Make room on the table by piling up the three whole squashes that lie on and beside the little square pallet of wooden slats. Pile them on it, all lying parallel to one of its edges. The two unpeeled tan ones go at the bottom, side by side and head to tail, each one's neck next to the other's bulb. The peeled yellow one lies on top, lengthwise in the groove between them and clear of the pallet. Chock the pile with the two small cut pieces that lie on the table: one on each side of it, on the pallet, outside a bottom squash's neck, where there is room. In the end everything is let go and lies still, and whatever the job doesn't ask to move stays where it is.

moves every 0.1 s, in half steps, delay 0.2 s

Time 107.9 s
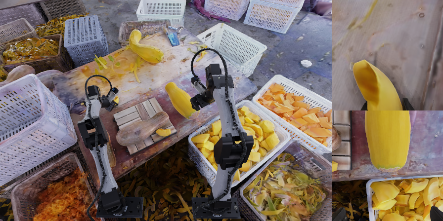C555 R538675381483593531586498552091 L410731426531576556577515438033

L500492508
L502492507
L502492507
L500492506
L500492506506500500514
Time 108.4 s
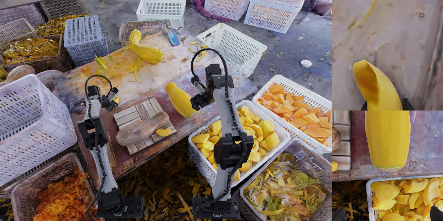C555 R538675381483593531586498552091 L410731426531577556577515438033

L500492506506500500510
L502494504503500500505
L504494501
L503496500
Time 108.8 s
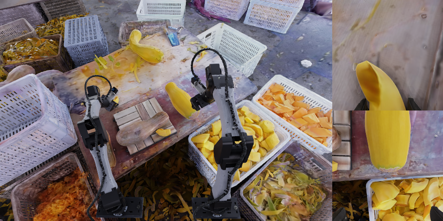C555 R538675381483593531586498552091 L409731426532575558577515438043

L501496501
L501496501
L498494496
L497492492
L495490490
L495490490
L495490490
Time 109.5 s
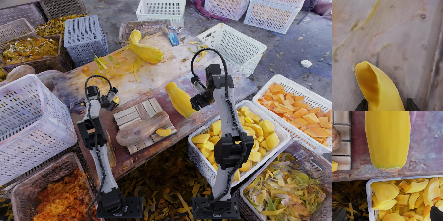C555 R538675381483593531586498552091 L409731426531575558577516438042

L495490490
L495490490
L495490490
L494490492
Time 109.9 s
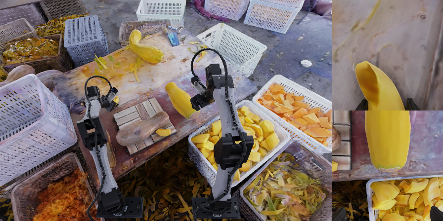C555 R538675381483593531586498552091 L409731426531575559577517438042

L495492493
L498492493
L501492496
L500492497
L500494500
L501494501
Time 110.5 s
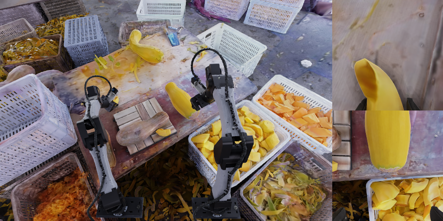C555 R538675381483593531586498552091 L409731425531576557577516438042

L503494503
L503494503
L500496503
L500494503
L500496503
L500496503
L502496504
L502496504
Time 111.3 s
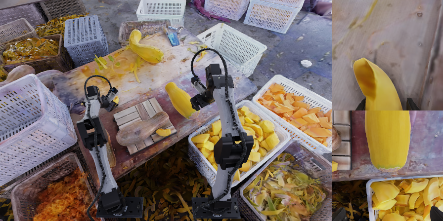C555 R538675381483593531586498552091 L409730425531576557577515438042

L502492504
L500490503
L500490503
L499490504
L500490506
L500490506
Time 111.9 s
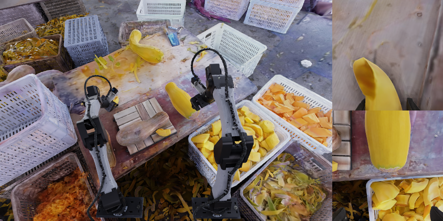C555 R538675381483593531586498552091 L409730425531576557577515438042

L500490506
L499492507506502500494
L499492507506502500494
L499492507
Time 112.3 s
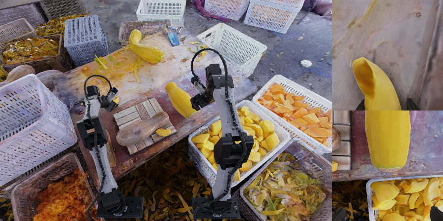C555 R538675381483593531586498552091 L410730424532577556577514437040

L498492509
L498492509
L498492509
L498492509
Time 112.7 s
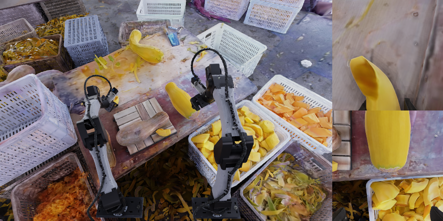C555 R538675381483593531586498552091 L410730424533577555576513437037

L496494507
L496494507
L496494507
L496496504
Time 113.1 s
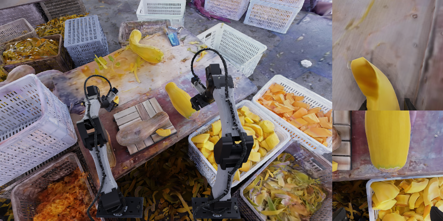C555 R538675381483593531586498552091 L410730424533576556576514437037

L497496503501498501492
L499498501499498501492
L499498499499498501495
hold
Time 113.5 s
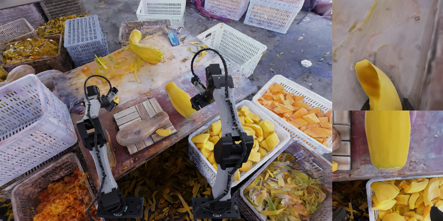C555 R538675381483593531586498552091 L410729425532575558576516437029

hold
hold
L500500497497498500495
L497500497497500500495
hold
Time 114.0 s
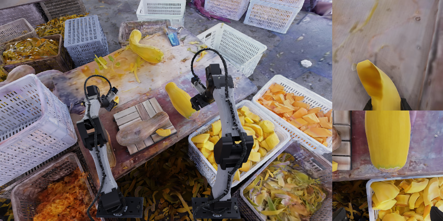C555 R538675381483593531586498552091 L410729425532575557576516437029

hold
hold
L497500503
L499502504
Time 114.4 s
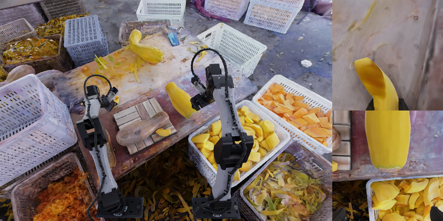C555 R538675381483593531586498552091 L410729424532576556576514437025

L499504504
L499504504
L499506501
L500510500
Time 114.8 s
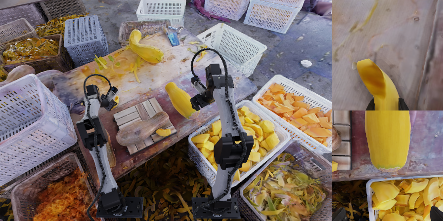C555 R538675381483593531586498552091 L410728425532576557576515437025

L501512499
L501512499
L501512499
L501512499
L501512499
L501512499
L501510499
L500508497
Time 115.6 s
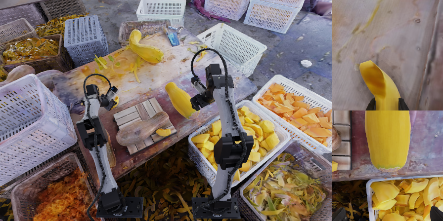C555 R538675381483593531586498552091 L410728425532576557576516437025

L500508497
L501508496
L504508496
L504508496499500499495
L505508494499500499495
L505508491497498500493
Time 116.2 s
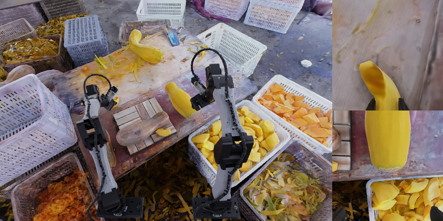C555 R538675381483593531586498552091 L410728426532575557576516437024

L504508490496498502494
L504506490
L502508489494496503500
L504506487494496503500
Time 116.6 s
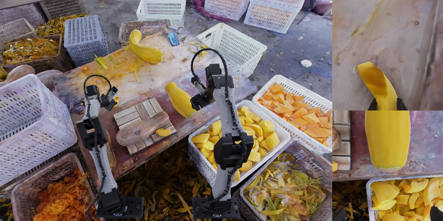C555 R538675381483593531586498552091 L410728426533574558576516437021

L504508487494496503506
L504506487493496502514
L502508486493496502500
L501510487493496502496
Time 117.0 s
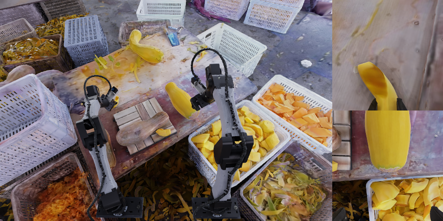C555 R538675381483593531586498552091 L410729425533574559576517437025

L503506494496498502490
L504502496499498501495
L504506496
L504512496
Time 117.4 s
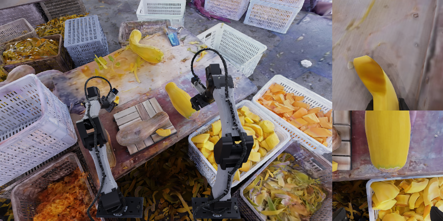C555 R538675381483593531586498552091 L410731424532575558576516437025

L503516494
L501514496
L500514494494496503500
L500514494494496503500
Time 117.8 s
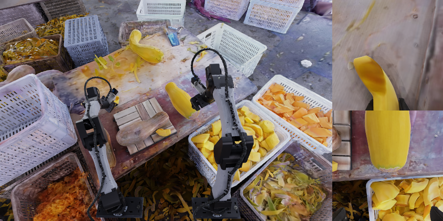C555 R538675381483593531586498552091 L410731424534574558576516437025

L500514494494496503500
L500514494494496503500
L500514494494496503500
L503514494496498502500
L503514494496498502500
L501512496496498502500
L501512496494498503500
L501512496494498503500
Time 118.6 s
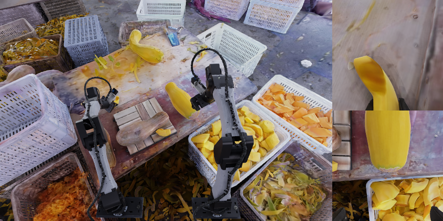C555 R538675381483593531586498552091 L410731424534574559576516437025

L503514494494498503500
L501512496494498503500
L501512496496498502483
L501512496496498502483
L501512496496498502484
L501512496496498502490
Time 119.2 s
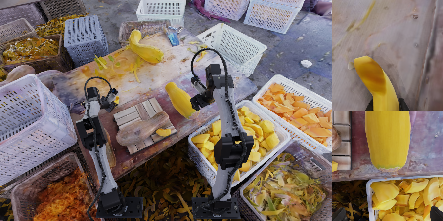C555 R538675381483593531586498552091 L410731424533574559576516437025

L501512496496498502490
L503512494496498502490
L501512496496498502490
L503512494496498502490
L503512494494498503490
L503512494494498503490
L501512496494498503490
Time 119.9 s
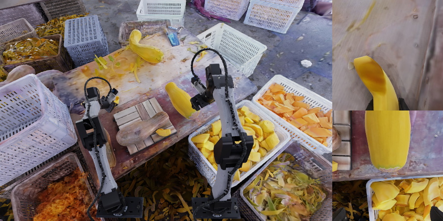C555 R538675381483593531586498552091 L410731424533574559576516437025

L501512496494498503490
L501512496494498503490
L501512496494498503490
L501512496494498503490
L503512494494498503490
L501512496494498503490
L500512494494498503490
L501512496494498503514
L503512494494498503500
L503512494496498502500
L508510491493500496490
L511512488493500493490
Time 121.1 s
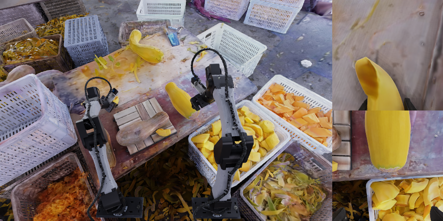C555 R538675381483593531586498552091 L409731425530574560576519438037

L511512488493502493492
L511510488493502493492
L511510488493500496492
L509496490493500496490
L511482488494500495490
L509484487494500495490
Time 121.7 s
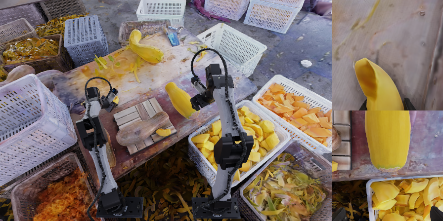C555 R538675381483593531586498552091 L409731425530574560576519438036

L508486488496500496493
L504482496
L505484494
L505486494
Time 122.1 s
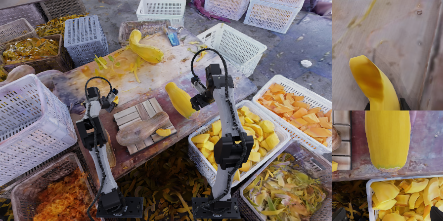C555 R538675381483593531586498552091 L410731424530575558577517438027

L505486494
L504488496499502499492
L505488494499502499492
L505488494499502499481
L505488494499502499481
L505488494499502499481
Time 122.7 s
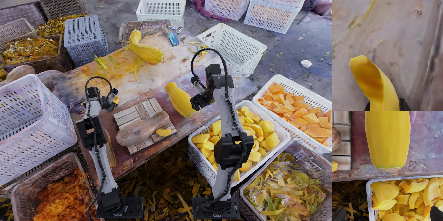C555 R538675381483593531586498552091 L410731424530575558577517438027

L504488496
L504488496
L506488497
L504488498
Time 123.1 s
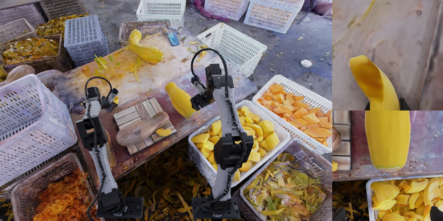C555 R538675381483593531586498552091 L410731424530576558577516438027

L504490498
L503490500
L503490500
L501492501
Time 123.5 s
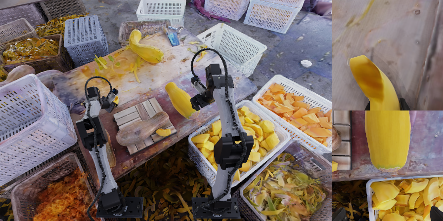C555 R538675381483593531586498552091 L410731424531576557577516438027

L502492504
L502494504
L500494506
L500494506
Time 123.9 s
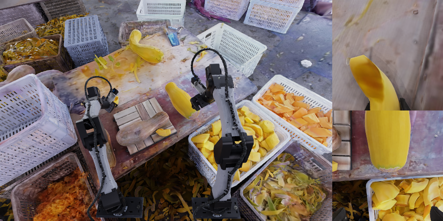C555 R538675381483593531586498552091 L410731423531576557577515438027

L500494506
L502494504
L500494506
L500494506
L500494506
L503490503
L503486500
L504482498501502499490
L503480497
L503478497503504500490
L504474496
L504472496
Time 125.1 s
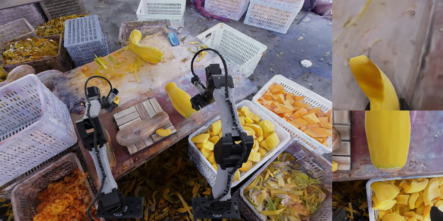C555 R538675381483593531586498552091 L411730423531577556576515437027

L504468493501502499490
L504468493
L504468493
L503470494
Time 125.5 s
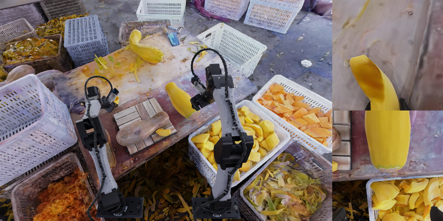C555 R538675381483593531586498552091 L411730423532577556575516435026

L503470494
L503470494
L503470494
L501472496
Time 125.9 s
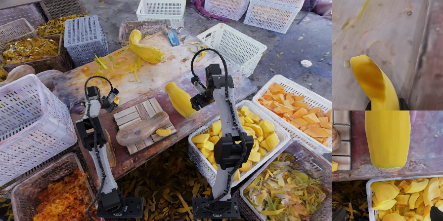C555 R538675381483593531586498552091 L411730422532577556574516435026

L499482499503500497486
L492496509506498500486
L487502518509498502486
L484500520510496504490
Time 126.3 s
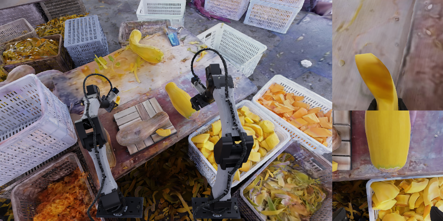C555 R538675381483593531586498552091 L414726419536578552574510434022

L485498522512498505490
L488500519509498505490
L491504513504498504490
L495508506
